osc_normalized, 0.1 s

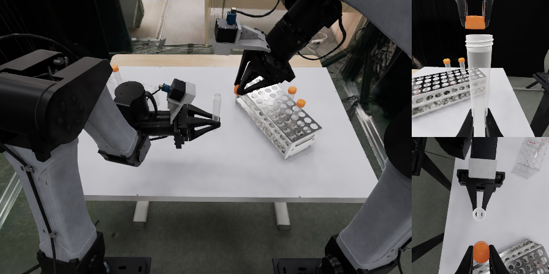R 308 -55 238, -5 53 -84, 99 10 0, 20. L 301 -5 136, 5 -100 -1, -100 -5 1, 14. Camera -56 16 567, 59 0 -81, 0 -100 1

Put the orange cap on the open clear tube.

[0.005, 0.015, -0.003, 0.002, -0.002, 0.004, 0.82, 0.000, 0.000, 0.000, 0.000, 0.000, 0.000, 1.00]
